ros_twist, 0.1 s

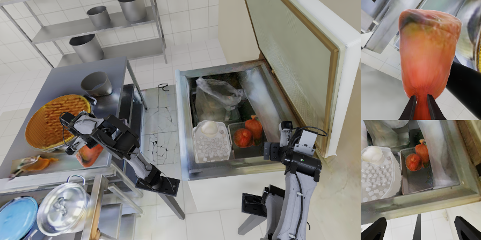R 193 -253 529, 63 8 -77, 12 -99 0, 92. L 105 609 480, 13 37 -92, 48 79 38, 16. Camera -220 -49 1243, 55 25 -80, 24 -96 -14

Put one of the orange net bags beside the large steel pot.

right_twist: {linear: {x: 0.000, y: 0.000, z: 0.000}, angular: {x: 0.00, y: 0.00, z: 0.00}}
right_gripper: {position: 0.092}
left_twist: {linear: {x: -0.001, y: 0.003, z: -0.028}, angular: {x: 0.00, y: 0.00, z: 0.00}}
left_gripper: {position: 0.001}
